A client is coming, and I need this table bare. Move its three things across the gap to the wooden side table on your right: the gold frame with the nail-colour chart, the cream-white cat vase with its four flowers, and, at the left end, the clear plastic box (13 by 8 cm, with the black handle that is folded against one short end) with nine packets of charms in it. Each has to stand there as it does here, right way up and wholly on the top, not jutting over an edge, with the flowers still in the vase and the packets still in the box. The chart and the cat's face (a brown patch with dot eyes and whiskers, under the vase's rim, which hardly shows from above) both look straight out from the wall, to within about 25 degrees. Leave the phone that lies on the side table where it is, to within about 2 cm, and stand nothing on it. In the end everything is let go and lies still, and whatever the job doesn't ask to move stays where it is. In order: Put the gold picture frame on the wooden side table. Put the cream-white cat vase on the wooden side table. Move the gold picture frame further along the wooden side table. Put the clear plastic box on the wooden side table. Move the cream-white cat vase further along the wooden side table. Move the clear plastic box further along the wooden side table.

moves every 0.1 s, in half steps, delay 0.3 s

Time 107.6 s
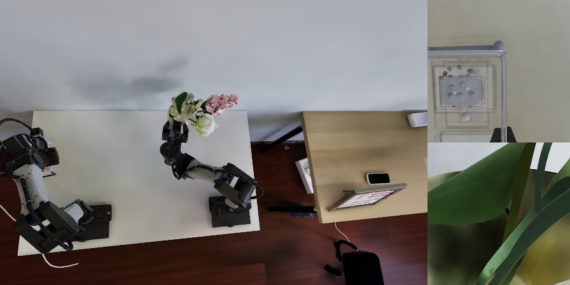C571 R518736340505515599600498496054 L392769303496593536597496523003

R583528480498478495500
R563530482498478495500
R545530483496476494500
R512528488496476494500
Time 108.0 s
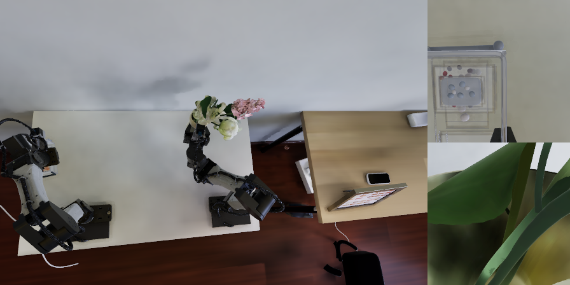C571 R539736338504515599600499496054 L392769303496593536597496523003

R491526491496478494500
R476532494494480493500
R476536494493482490500
R481536494493484490500
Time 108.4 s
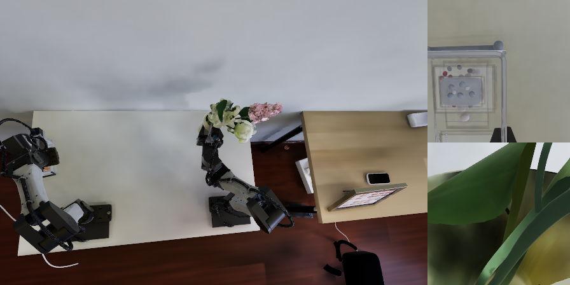C571 R551736336503513599600500497054 L392769303496593536597496523003

R483536495493484490500
R485532495494488493500
R487520499497490497500
R491508500
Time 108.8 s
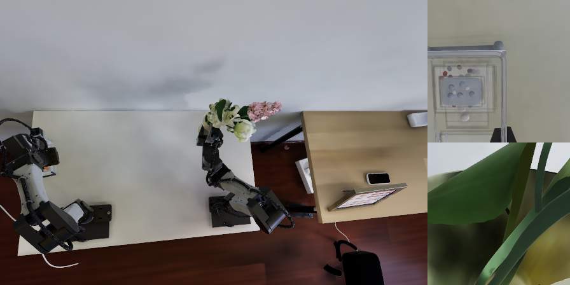C571 R550737336500514599600499501054 L392769303496593536597496523003

R496496500
R499492502
R501494503
hold
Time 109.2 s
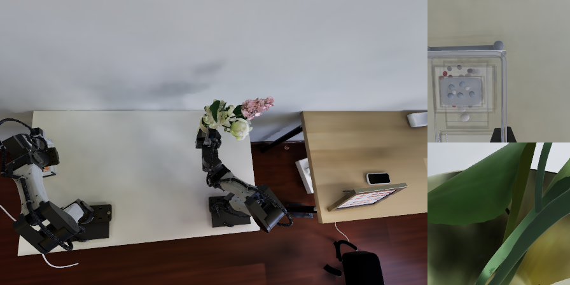C571 R548741335494518598600496507054 L392769303496593536597496523003

hold
hold
hold
R525492509500506500500
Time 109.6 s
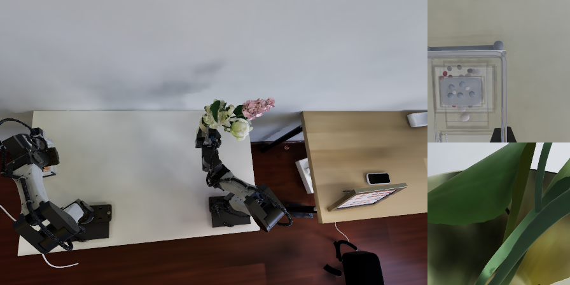C571 R547740335493516598600497507054 L392769303496593536597496523003

R545484516500510500500
R577470528500516500500
R595456532500518500500
R612444533500518500500
R616436534498516499500
R619434533498514499500 L509486504
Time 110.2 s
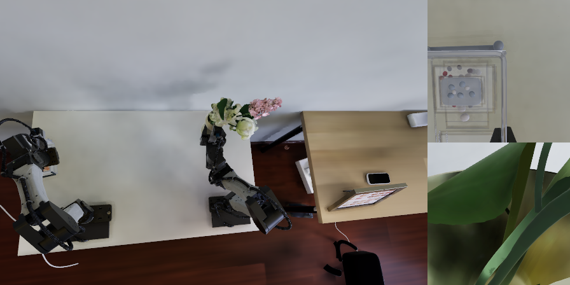C571 R556739338501516599600497499054 L392769303496593536597496523003

R619434529500510500500 L520470509500502500498
R619450522500506500500 L551462518500506500498
R620460516500504500500 L577464519499510497498
R620470516503500499500 L606470517495510496498
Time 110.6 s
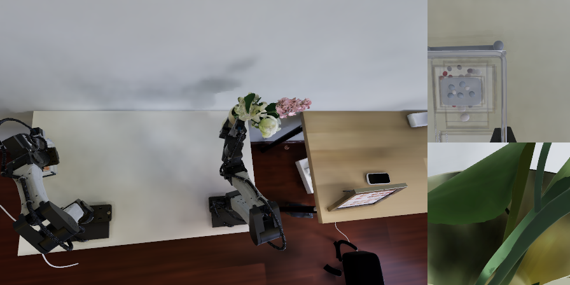C571 R580732343519517597598497482054 L392768304495593536597496523003

R616472521505498498500 L616474515495508496498
R618474526507494499500 L621476514495506498498
R616466530512492497500 L618478511495504498498
R620448531518490493500 L615480507496502500498
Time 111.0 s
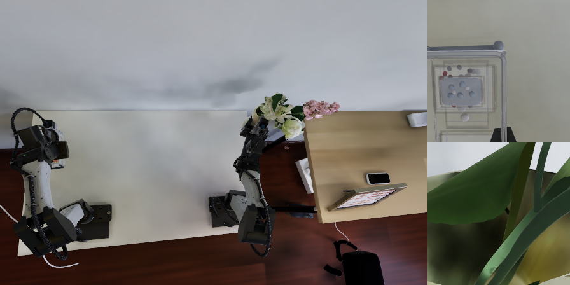C571 R605732343531521593595497469054 L405763310498592539599496512003

R623434533522488490500 L613484507496502500498
R626428532525488487500 L613490502493500501498
R629428529524486486500 L609496501490500502498
R629434525522486486500 L606498497492498503498
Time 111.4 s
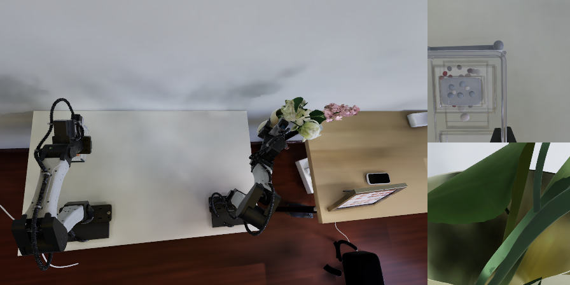C571 R629739344536529589593500463054 L427759316504592540600495501003

R629440520518486484500 L605498496493498506498
R630444514515486485500 L604500492493498506498
R630448512514486484500 L604502492493500506498
R633452507513486486500 L603504489495500506498
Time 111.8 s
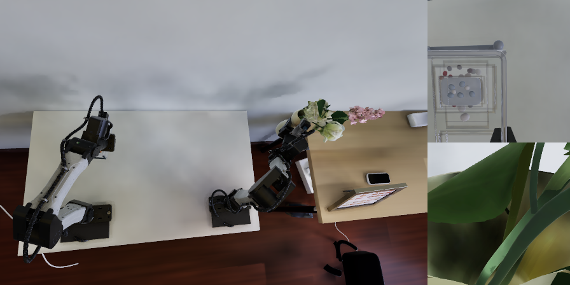C571 R653739345538525589592503460054 L449757318509592539599494492003

R633460502509486489500 L602506486494500508498
R632468498507486490500 L601508484496500509498
R631478495505486494500 L601508484496500509498
R629490490503486497500 L599512480495500511498
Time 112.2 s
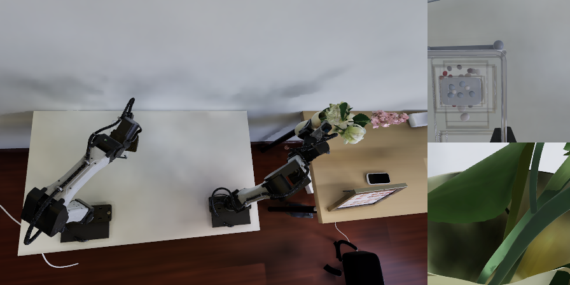C571 R678738344540520590591501459054 L471757319513592537599493485003

R627500486500488500500 L597514480497500512498
R620508481499488502500 L594518476497500512498
R616512481498488504500 L593522473496500514498
R593516482498488504500 L592526471496502514498
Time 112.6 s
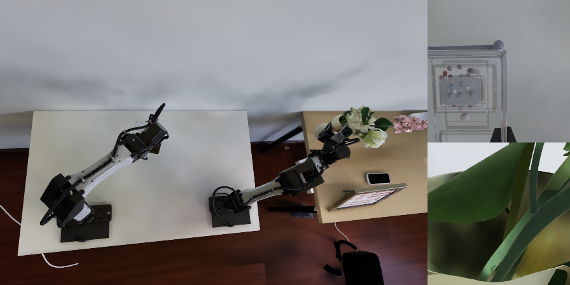C571 R703737341541516590591499459054 L493757318516592536597492479003

R575518485499488506500 L590530470498502514498
R548518491499488506500 L580538468498502514498
R532514497499488506500 L573542469498502514498
R514510502500488504500 L552548473497500516498
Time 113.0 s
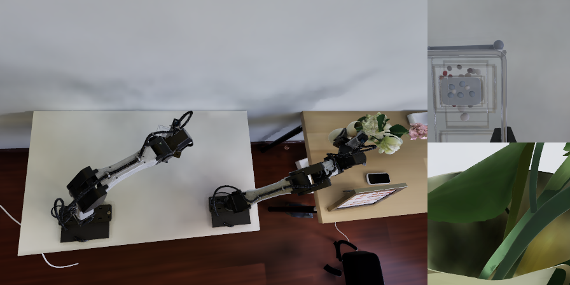C571 R724742336541515590591498458054 L515759315519592535596491474003

R505504504501488503500 L534552478499500517498
R500502504500490500500 L505554485499498517498
R501500503501490498500 L484554493500496515498
R501500503501492498500 L475546498501494513498
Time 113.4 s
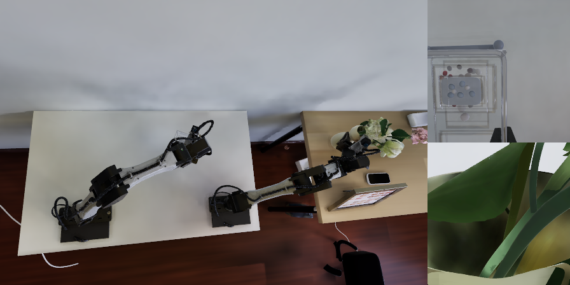C571 R731749334540517590591500459054 L532764310521592534595490469003

R501498503502492496500 L476546500503494512498
R499496502502492496500 L474546499503496512498
R499502502502492496500 L476546500502496514498
R499500502503492499500 L476540500501496513498
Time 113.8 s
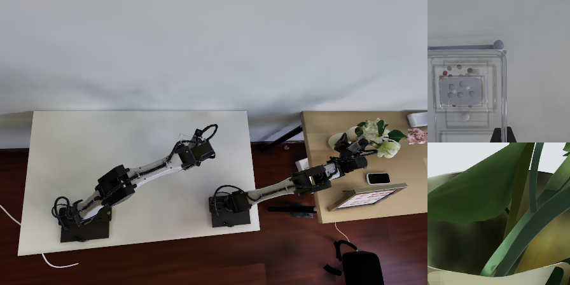C571 R731753334539518590592501460054 L534769309519593533595491469003

R499500502502492501500 L477532498501498512498
R499500502501494503500 L477528498501498512498
R497500501500494504500 L475526498501498512498
R498500499500494504500 L475524498501498512498
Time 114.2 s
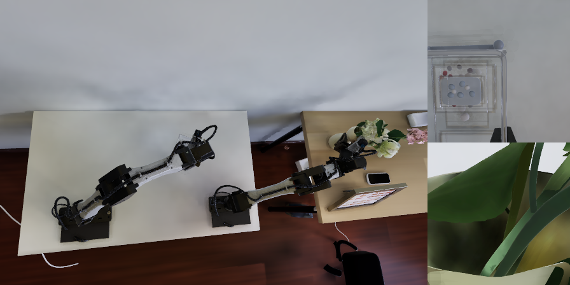C571 R731753335539516591592499461054 L534772309519593533595492470003

R498502499500494504500 L473524497501498513498
R497500501500494504500 L477518498501498512498
L483512499500498509498
L486512498500498509498
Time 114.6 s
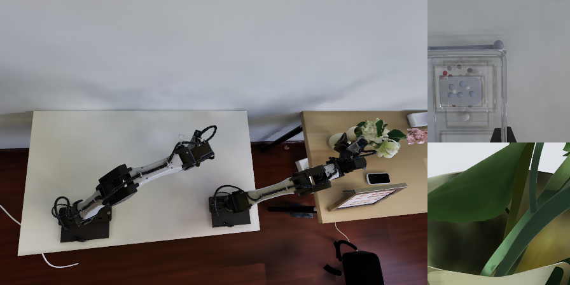C571 R732753335538516591592498461054 L534773309518593533595493470003

L486510496499498506498
L489510495498500505498
L490510493
L492510494
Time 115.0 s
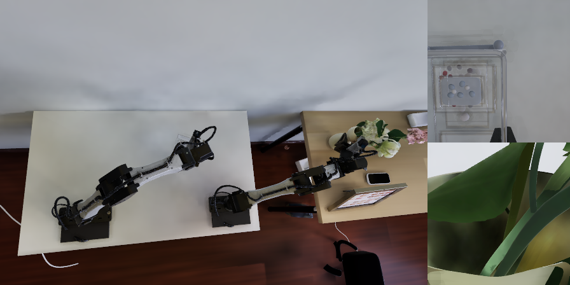C571 R732753335537516592593499463054 L533774310516592535595495470003

L492508494
L494508495
L494508495
L494508495
L495508496
L495508496
L495506496
L496506494
L496506494
L496506494
L495506496
L495506496
L495506496
R500502500 L496506494
R500504500 L496506494
R500506500 L496506494
R500506500 L495506496
R500506500500500500514 L495506496
R500506500 L496506494
R500508500499502502496 L496506494
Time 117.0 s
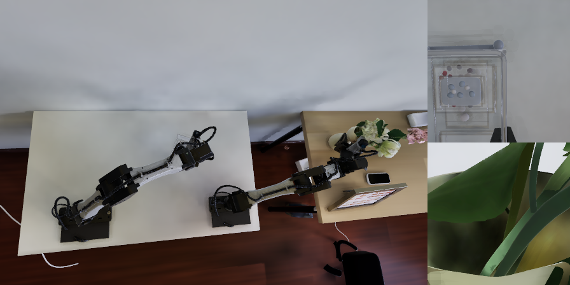C571 R732753335536516592593500463054 L532774310515592536595496471003

R501518498498502504491 L496506494
R501518498498502504491 L495506496
R501518498498502504495 L495506496
R499518497498502504495 L495506496
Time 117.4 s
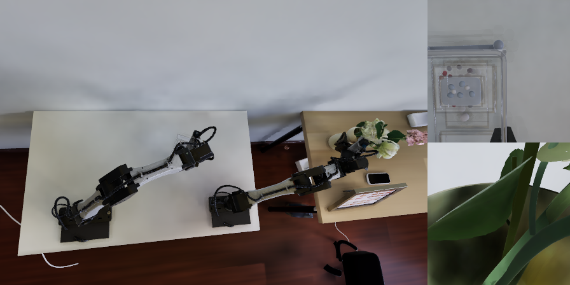C571 R732751335536515592593498464066 L532774310515592536595496471003

R499518497498502504495 L496506494
R501518498498502504506 L496506494
R501518498 L496506494
R501518498 L495506496
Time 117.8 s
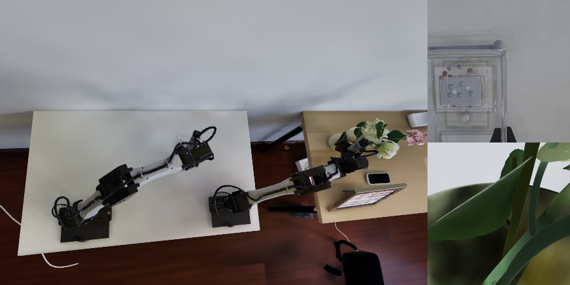C571 R732751335536515592593498464066 L532774310515592536595496471003

R501518498 L496506494
R499516497498502504514 L496506494
R499516497 L496506494
R501514498498502504496 L495506496
R500508500498502504491 L495506496
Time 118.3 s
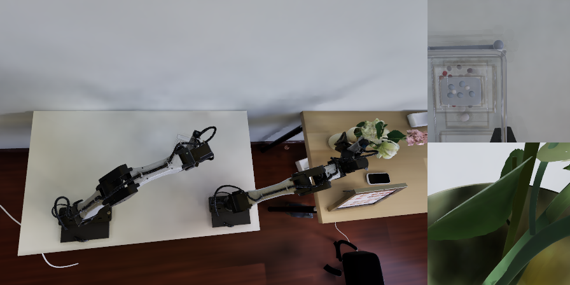C571 R731752335536515592593498464068 L532774310515592536595496471003

R502506501499502502493 L495506496
R503506499 L496506494
R501506498 L496506494
R501506498 L496506494
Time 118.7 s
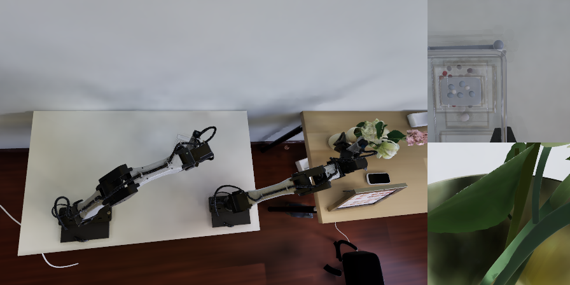C571 R731753335536515592593499464069 L532774310515592536595496471003

R500506500 L495506496
L495506496
L495506496
L496506494
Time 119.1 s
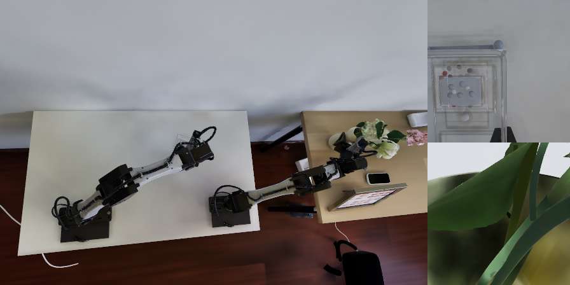C571 R731753335536515592593499463068 L532774310515592536595496471003

L496506494
L496506494
L495506496
L495506496
L495506496
L496506494
L496506494
L496506494
L495506496
R500502500499500502511 L495506496497500501536
R500502500499500502512 L496506494497500501536
R500502500499500502507 L503498497498500499524
L523480508504500491500
L526474511506500487500
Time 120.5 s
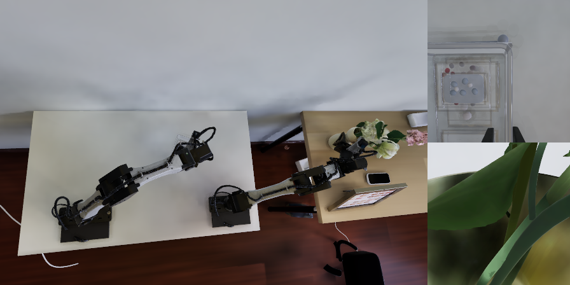C571 R731753335536516592593499463075 L530776309512593534596498471025

L526474511505500489500
L524476511505500489500
R494496484501504498514 L519454511504500491512
R485496469501510498514 L510440507502500495512
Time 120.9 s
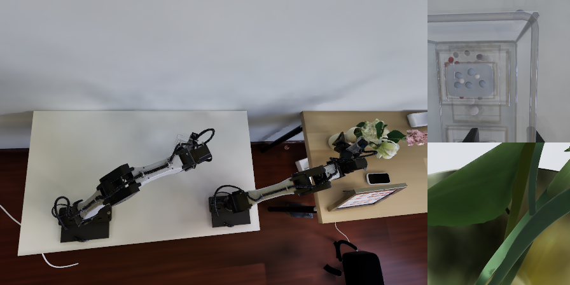C571 R731754335536516592593500463079 L529778308510594532596500471037

R471494443501520498508 L504424502502500496507
R466458424502530490500 L495416496
R452416417502544481500 L486426492
R442388419503552473500 L484432493
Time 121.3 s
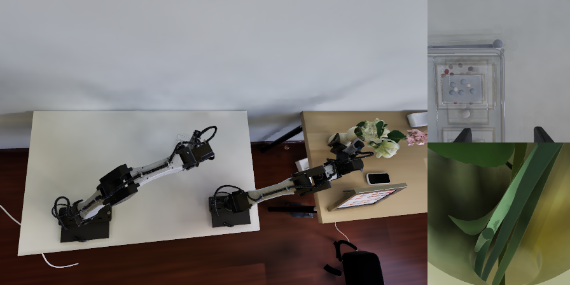C571 R729761332537520591592505461092 L533772310515593534595496470048

R415378445498550475500 L482448492
R397382465495544478500 L482456492
R377396500489532486500 L484464493
R367408524486522492500 L485468493
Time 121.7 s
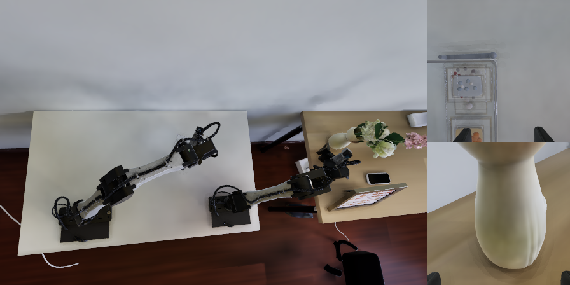C571 R716766319553529580582508443092 L534762310515592535595495470049

R364426531484514497500 L476462494
R361448528482510505500 L468452494
R357470522480508511500 L442436494
R353480520478506514500 L420420493
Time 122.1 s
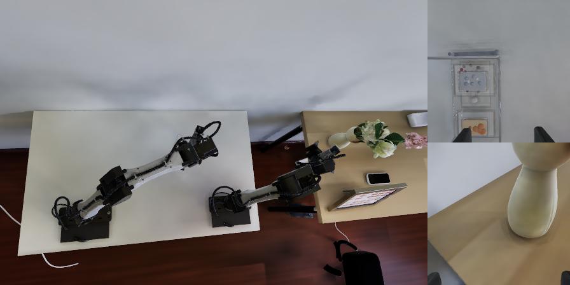C571 R693756320563535569574501433092 L533759310514593534595497470049

R348488516479504517500 L378418498
R348492511479502517500 L353428505504500500500
R347498504479502517496 L336444506
R345504499479502517500 L337452506507504499500
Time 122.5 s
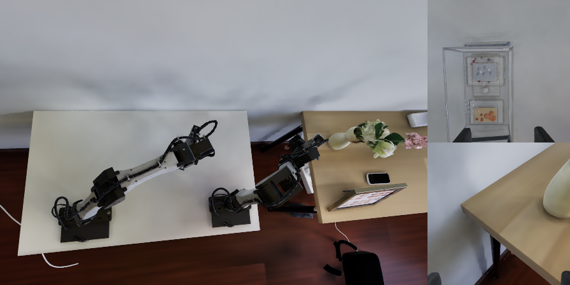C571 R669751327559546566575497434092 L526753308514593534595496470049

R344506492479502517491 L344458507509506495500
R345508484479502517493 L349460509510506493500
R349508474479502517489 L357462511510508493500
R350510468477502516493 L364466511510510493500
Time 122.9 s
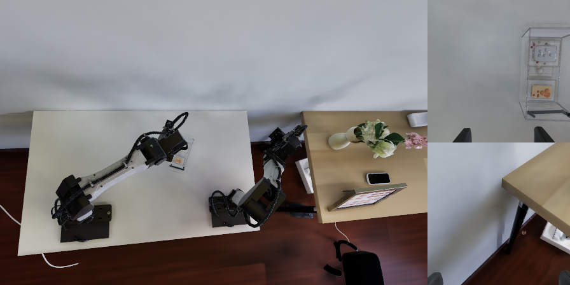C571 R642750333551557564580496440088 L499745308511594534596499473049

R352510458478502514490 L383474507509512495500
R356504455481502513493 L400480504508512497500
R361492453484502511489 L428486501506514496500
R366480456489502510493 L444490497505514498500
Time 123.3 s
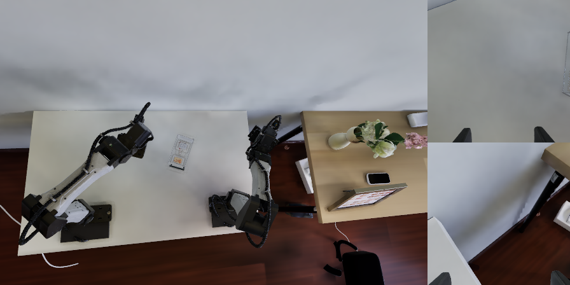C571 R615752335540569561585496448075 L474740310512592536597497476049

R368474452491502509490 L469496495503512499500
R370474447493502510493 L488498492503510499500
R374478439491502509489 L497502492501508498500
R377484437490502507493 L497502492501506498500
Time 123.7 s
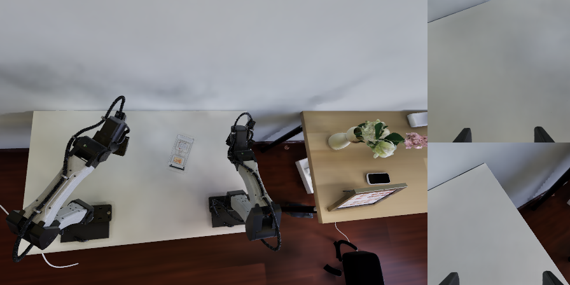C571 R587754330529578555591495458063 L461737312513591538597497474049

R380486431490502507490 L494502493
R381484427491502505493 L494502493
R389482429494502504500 L494500495
R398480430497504503500 L497496497
